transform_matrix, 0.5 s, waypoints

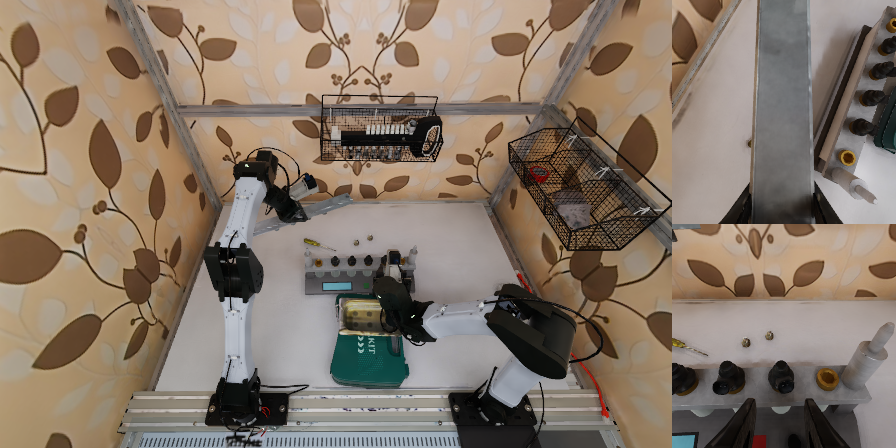R 342 -74 136, 96 -3 -28, -3 -100 1, 37. L 482 186 223, 22 -52 -82, -91 -42 3, 38. Camera -144 71 879, 67 1 -75, 0 -100 -1
right matrix: 0.282 -0.026 0.959 0.342 0.001 -1.000 -0.028 -0.074 0.959 0.009 -0.282 0.136; gripper: 0.037
left matrix: 0.358 -0.908 0.217 0.482 -0.743 -0.418 -0.523 0.186 0.566 0.026 -0.824 0.223; gripper: 0.038

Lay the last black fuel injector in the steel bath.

right matrix: 0.278 0.008 0.961 0.349 0.000 -1.000 0.009 -0.069 0.961 -0.003 -0.278 0.134
left matrix: 0.359 -0.908 0.218 0.482 -0.742 -0.419 -0.523 0.186 0.566 0.026 -0.824 0.223; gripper: 0.000
